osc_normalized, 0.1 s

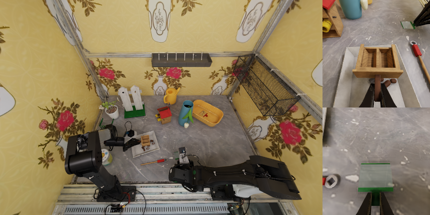R 158 -52 41, 69 12 -72, 17 -99 0, 11. L 268 215 63, 15 -87 -46, -98 -18 3, 8. Camera -59 61 802, 64 0 -77, -1 -100 -1

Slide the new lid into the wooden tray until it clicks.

[0.045, 0.030, 0.023, -0.003, -0.002, 0.108, 1.00, 0.000, 0.000, 0.000, 0.000, 0.000, 0.000, 1.00]
